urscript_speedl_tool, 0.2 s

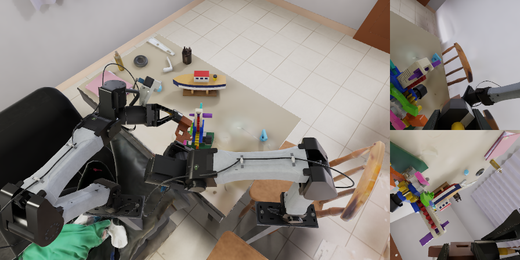R -56 626 332, -19 54 82, -81 -56 17, 23. L -73 583 420, 94 26 21, 34 -74 -58, 33. Camera 857, 0 85 53, 100 1 0

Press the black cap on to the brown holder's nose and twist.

speedl(in_tool([0.000, 0.000, 0.000, 0.00, 0.00, 0.00]), a=5) # right
rq_move(255) # right
speedl(in_tool([0.003, -0.001, -0.001, -0.30, 0.01, 0.49]), a=5) # left
rq_move(255) # left
